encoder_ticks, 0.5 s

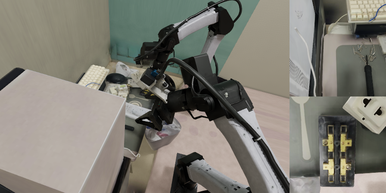R joints 34 82 62 -59 8 38, 243 -139 116, 23 -1 -97, -9 -100 -1, 80. L joints -50 42 68 -70 -39 -32, 189 217 316, 84 -2 -54, -2 -100 1, 92. Camera 99 542 722, 18 -66 -73, -96 -28 1
2432,2981,2749,1371,2142,2484,80,1484,2531,2821,1256,1609,1687,92

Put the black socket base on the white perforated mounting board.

2437,2993,2733,1397,2152,2491,79,1484,2531,2821,1256,1609,1687,92
